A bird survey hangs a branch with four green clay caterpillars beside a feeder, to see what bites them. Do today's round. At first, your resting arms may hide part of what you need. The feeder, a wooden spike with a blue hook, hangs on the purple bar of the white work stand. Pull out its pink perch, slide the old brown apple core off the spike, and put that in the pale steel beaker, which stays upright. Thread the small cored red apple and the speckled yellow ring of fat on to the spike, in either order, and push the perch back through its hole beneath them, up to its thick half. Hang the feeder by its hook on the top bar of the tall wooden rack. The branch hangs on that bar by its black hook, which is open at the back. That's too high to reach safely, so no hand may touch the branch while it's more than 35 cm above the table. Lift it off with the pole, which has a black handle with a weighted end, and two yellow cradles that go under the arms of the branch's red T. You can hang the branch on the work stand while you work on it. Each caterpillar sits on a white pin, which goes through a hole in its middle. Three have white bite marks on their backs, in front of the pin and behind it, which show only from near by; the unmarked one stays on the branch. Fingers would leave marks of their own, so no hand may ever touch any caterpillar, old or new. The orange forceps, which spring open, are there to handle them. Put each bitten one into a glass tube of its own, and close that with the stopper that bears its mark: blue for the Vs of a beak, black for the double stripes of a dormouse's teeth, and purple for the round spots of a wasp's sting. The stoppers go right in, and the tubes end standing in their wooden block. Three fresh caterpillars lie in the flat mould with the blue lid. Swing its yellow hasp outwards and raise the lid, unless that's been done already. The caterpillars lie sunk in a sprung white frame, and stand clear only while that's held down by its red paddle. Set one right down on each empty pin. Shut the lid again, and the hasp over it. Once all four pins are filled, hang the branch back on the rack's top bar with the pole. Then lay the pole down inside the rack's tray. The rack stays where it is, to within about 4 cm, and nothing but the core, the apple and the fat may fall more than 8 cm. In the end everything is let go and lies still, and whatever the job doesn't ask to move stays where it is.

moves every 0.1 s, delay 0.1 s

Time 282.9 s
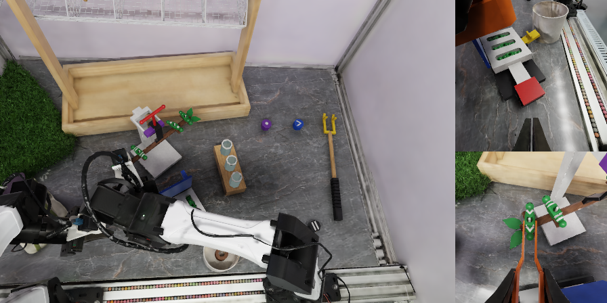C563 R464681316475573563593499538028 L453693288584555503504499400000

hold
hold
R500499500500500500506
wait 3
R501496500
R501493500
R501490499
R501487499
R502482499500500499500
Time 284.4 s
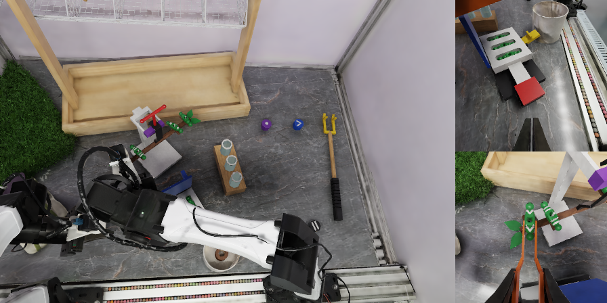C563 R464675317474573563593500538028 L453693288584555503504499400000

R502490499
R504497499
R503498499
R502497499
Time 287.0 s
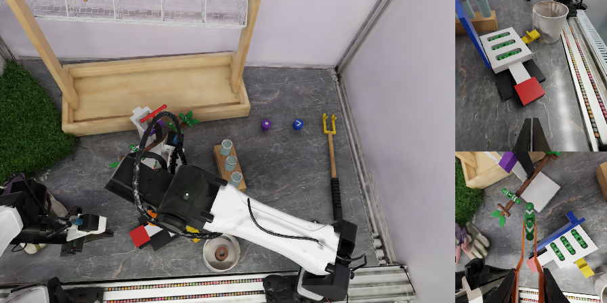C563 R482658308473587541594533491028 L453693288584555503504499400000

R528488495481517515500
R528493496480516514500
R527496497480516513500
R525497498480516513500
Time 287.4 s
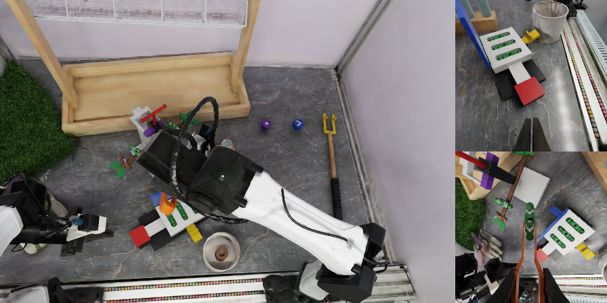C563 R490654310467589532585543469028 L453693288584555503504499400000

R524498499481515513500
R524498501481515514500
R524498503481515514500
R523498504481515515500
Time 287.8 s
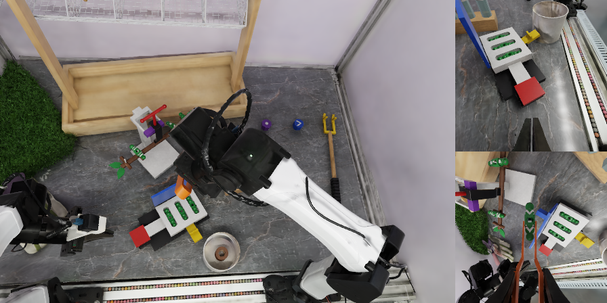C563 R499653315461589522570545444028 L453693288584555503504499400000

R521499506481514515500
R521500507481514515500
R520500510482513516500
R519502511482513516500
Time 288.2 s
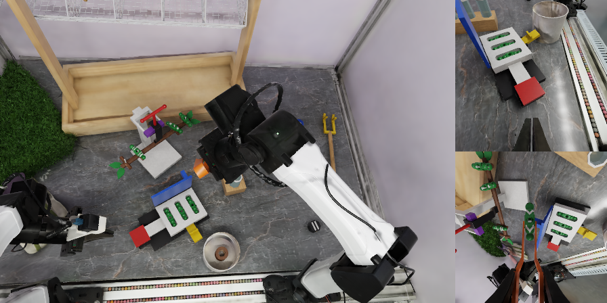C563 R507653322453587515553541426028 L453693288584555503504499400000

R518503513482513516500
R517503515482513516500
R516507520481513516500
R515512523480513515500
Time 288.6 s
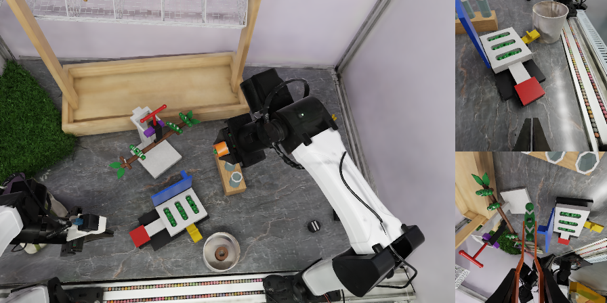C563 R515653329445583512536537414028 L453693288584555503504499400000

R513515526480512515500
R512512528482511515500
R507505520486508514500
R506505520487508513500
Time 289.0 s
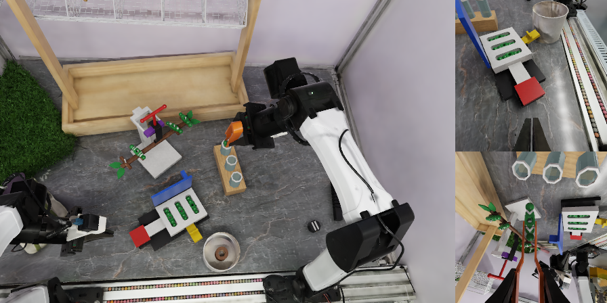C563 R523659342437578508517523404028 L453693288584555503504499400000

R505505519488507513500
R505506521488507512500
R502505512490505509500
R499506507492503508500
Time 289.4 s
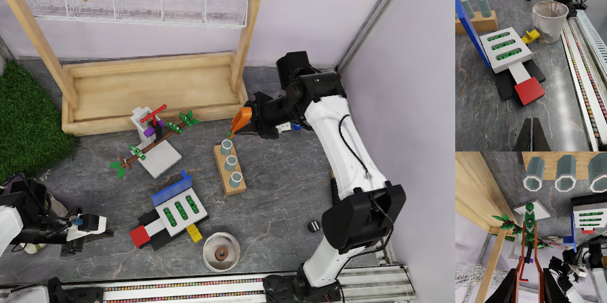C563 R525661349433574507509517402028 L453693288584555503504499400000

R497506504494503507500
R497507506495503507500
R498510507495503506500
R498512504494502505500
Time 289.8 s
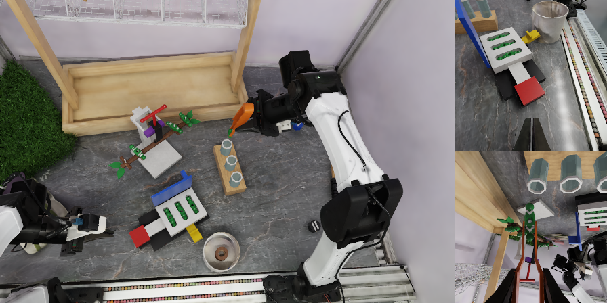C563 R526662352430571507505515401028 L453693288584555503504499400000

R497514499494501505500
R497515497494500504500
R497515495494500504500
R497513496495500504500
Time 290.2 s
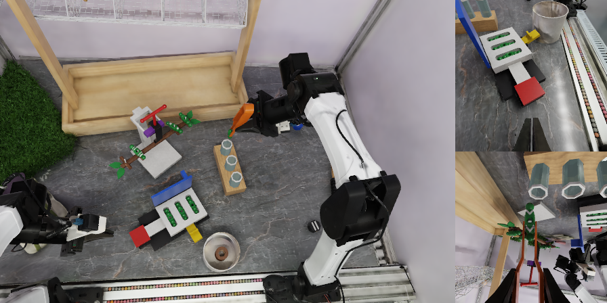C563 R526665353430571506504513401028 L453693288584555503504499400000

R497511496495500504500
R497508497495500504500
R496505497496500504500
R496505497496500504500
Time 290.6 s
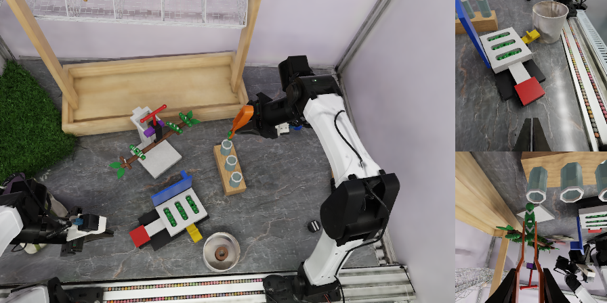C563 R526667352430571506504512401028 L453693288584555503504499400000

R496505497496500504500
R497505496496500504500
R497505497496500503500
R498503498497501502500
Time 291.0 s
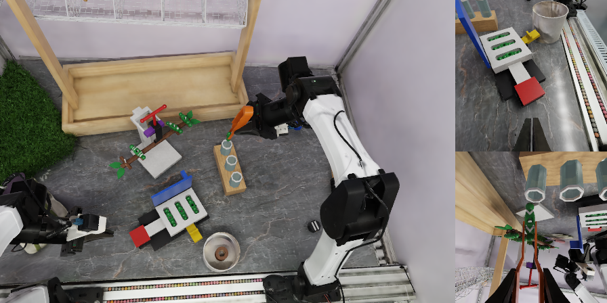C563 R526668352428569504504510401028 L453693288584555503504499400000

hold
hold
hold
hold
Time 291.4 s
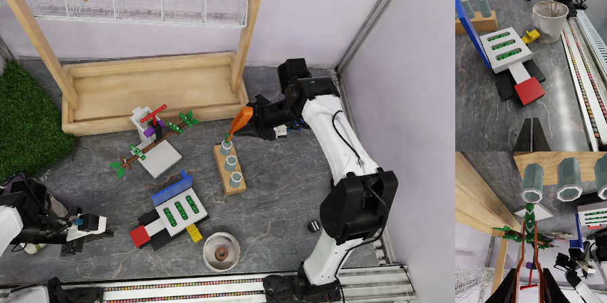C563 R525668352427568503503508400028 L453693288584555503504499400000

hold
R503502499
R505505499
R505504499
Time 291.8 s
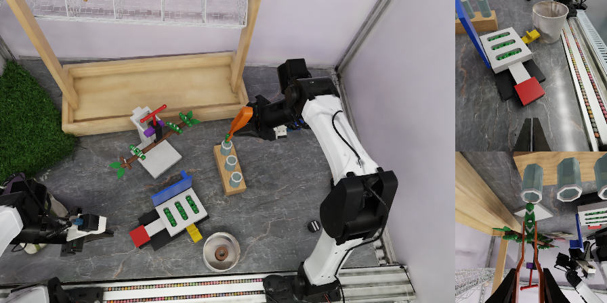C563 R526670351427569503503507400028 L453693288584555503504499400000

R503500500
R500499501503498500500
R499502501503498500500
R500505501503498500500
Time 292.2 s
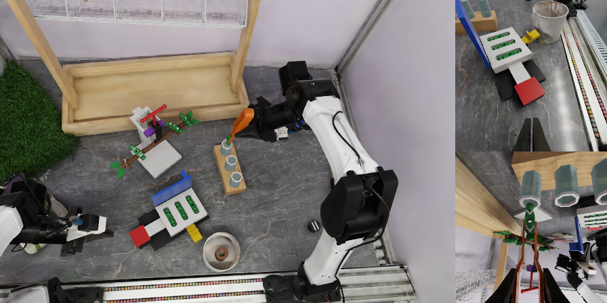C563 R527671352427569503502507400028 L453693288584555503504499400000

R500507500
R500507501
R499506502
R499504502
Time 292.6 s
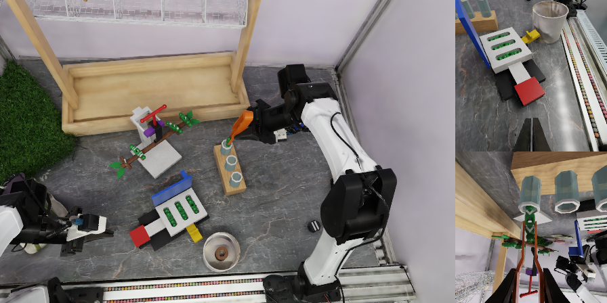C563 R527673352427569503503507400028 L453693288584555503504499400000

R499505501
R499507500
R500506500
R500502500
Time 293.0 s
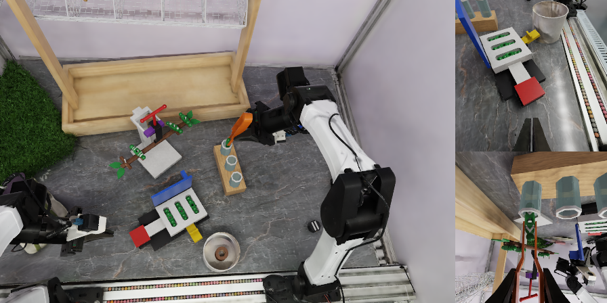C563 R527676352427569503503507400028 L453693288584555503504499400000

hold
hold
hold
hold
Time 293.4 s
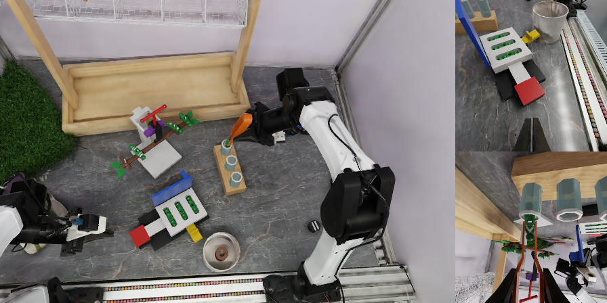C563 R527676352427569504503508400028 L453693288584555503504499400000

hold
R500498500500500500514 L508503502
R500498500 L515506504500499500500
R500499500500500500496 L524508505
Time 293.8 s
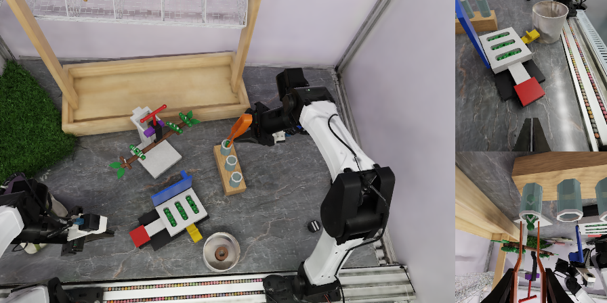C563 R527676352427569503503509400037 L454693288583555502503498400000

R500499500500500500489 L529508507502497499500
R500499500500500500494 L531508512503497498500
R500499500500500500495 L531507516504496497500
L523509518504495497500
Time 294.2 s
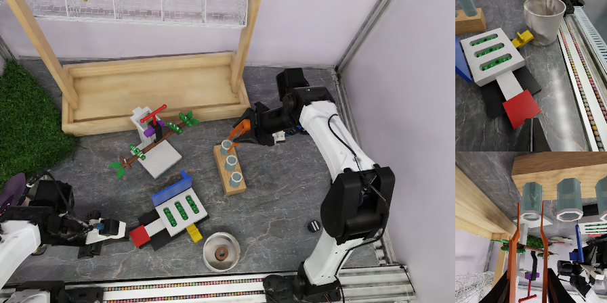C563 R527676352427568503504509400036 L465698287582556498500498400000

L515511517505495497500
R500490500500500500514 L507511515505496498500
R500481500 L504512512505497499500
R495469494502497498495 L502512510505498499500
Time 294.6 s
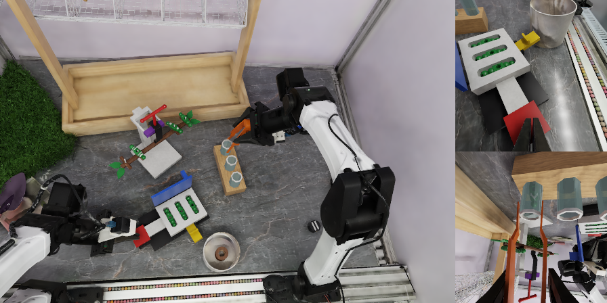C563 R526674352427568504503509400048 L468701289583555501503497400000

R490463486503494497487 L501512509505499499500
R485467474505490494492 L501511509504499500500
R480470464508487492500 L501510508504499500500
R483476466508487492500 L500509506505499500500
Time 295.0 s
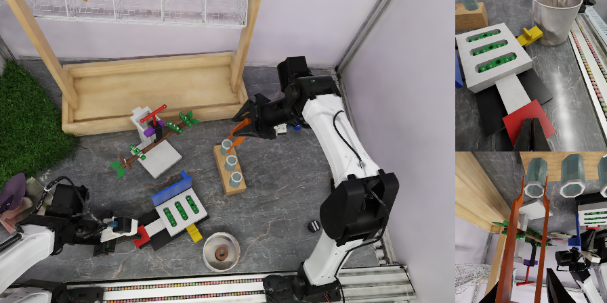C563 R523664348428569502511514402035 L468704290584554502503498400000

R485477467510486491500 L499512503503499501500
R486479466511485490500 L498515501501499502500
R489485474510488491500 L497514500500499503500
R489485472511487491500 L497512501500499504500
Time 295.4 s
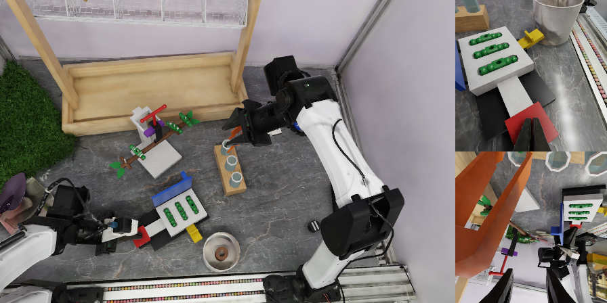C563 R518659339432573498525521405035 L469705290585552502503499400000

R490486473513486490500 L496509501501499504500
R488487469515483489500 L496509501501499504500
R488486468517482488500 L496509501501499504500
R491487469518482488500 L497509501501499504500
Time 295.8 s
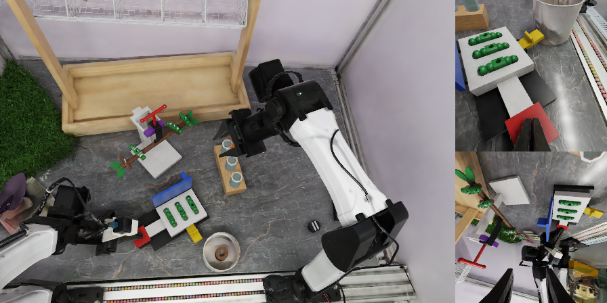C563 R513655329437578496541529413035 L469706290585552502503499400000

R493490472518482488500 L497508501501499504500
R494493474518482488500 L497507501501499504500
R495496476518482488500 L497506501500499503500
R496499477518482488500 L497505501500499503500
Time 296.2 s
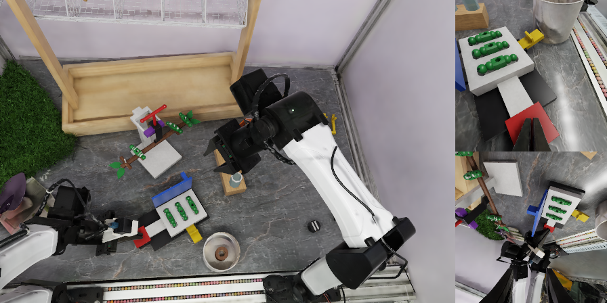C563 R509652318446584497562538431035 L469707290585552502503500400000

R498501477518482488500 L497504501
R499505478518482487500 L498504500
R500507479518482487500 L498504500
R500510481518482487500 L498504500
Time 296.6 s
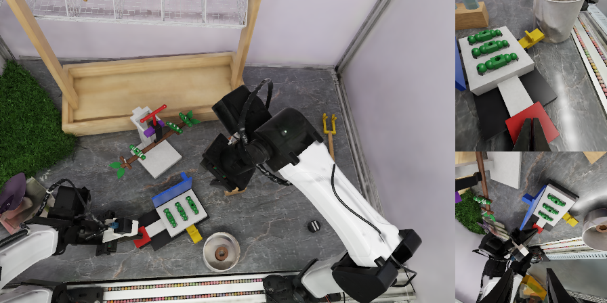C563 R507652310452588500576541449035 L469707290585552502503499400000

R501510484518482488500 L498504500
R501511486519482489500 L498504500
R500511489520482490500 L498504500
R500513490521481490500 L498504500
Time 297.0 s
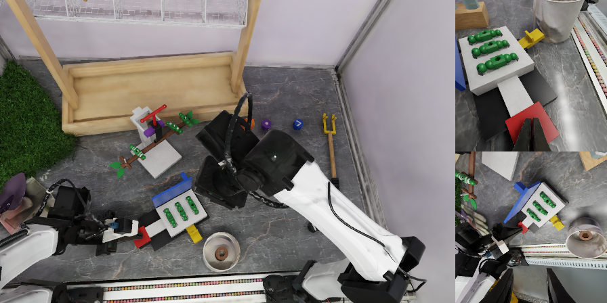C563 R507656301461592502588538472035 L469707290585552502503499400000

R500513492521481491500 L498504500
R501515493521481491500 L498504500
R501516494521482491500 L497504500
R501518496522482492500 L497504500
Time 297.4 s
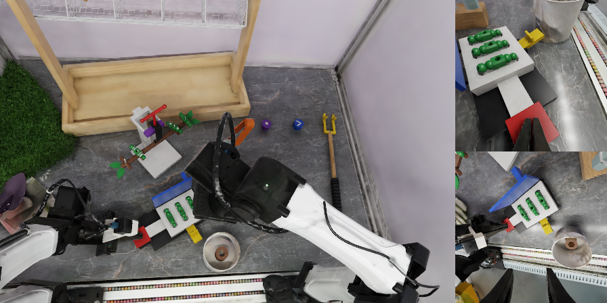C563 R508662294469595509595531500035 L469707290585552502503499400000

R501519497522482492500 L498504500
R503522499522482493500 L498504500
R503522500522481493500 L498504500
R504526502522481493500 L498504500
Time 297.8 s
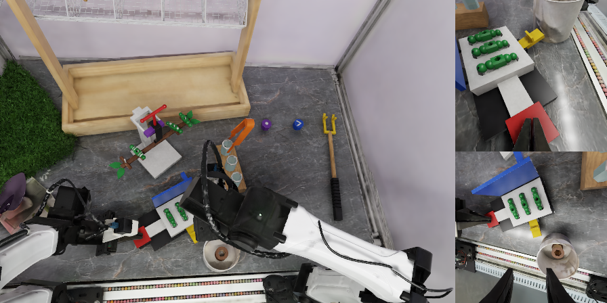C563 R511671289475595518595520524035 L469707290585552502503499400000

R504528503522481494500 L498504500
R504530505521482495500 L498504500
R503527508520484496500 L497504500
R499518510517488498500 L498504500
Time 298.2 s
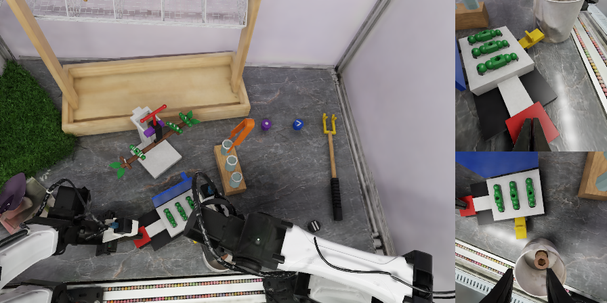C563 R515682287479595525590509543035 L469707290585552502503499400000

R492510516515492501500 L498504500
R487505519513494503500 L498504500
R487504520511496503500 L497504500
R488505519510497503500 L498504500
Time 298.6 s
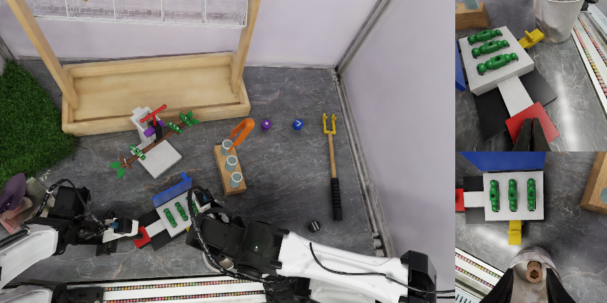C563 R514688288476592531584504553035 L469707290585552502503499400000

R492504516508499502500 L498504500
R494506515507500500500 L498504500
R495506515505501499500 L497504500
R497508515504502498500 L498504500
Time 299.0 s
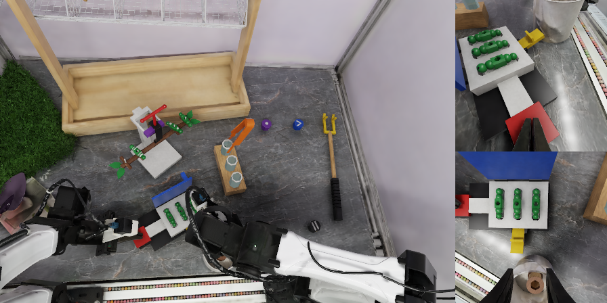C563 R512689290473591533583504556035 L469707290585552502503499400000

R498509515504502498500 L498504500
R497508513503502499500 L498504500
R497506511503502499500 L498504500
R498505508503501500500 L498504500
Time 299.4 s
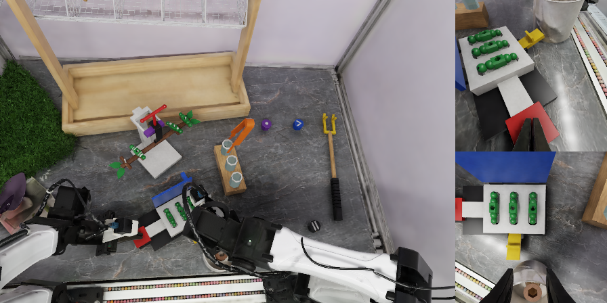C563 R512690293475591534584502555035 L469707290585552502503499400000

R498503506503501500500 L498504500
R498502506503501500500 L497504500
R498502506503502500500 L497504500
R498502506503502500500 L498504500
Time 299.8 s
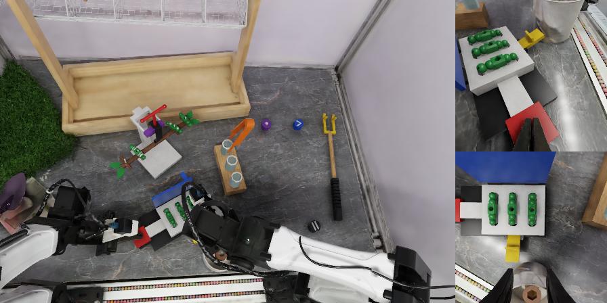C563 R511691293475591534583502555035 L469707290585552502503499400000

R499502506503502500500 L498504500
R500502505 L498504500
R501501503 L498504500
R501500502 L498504500
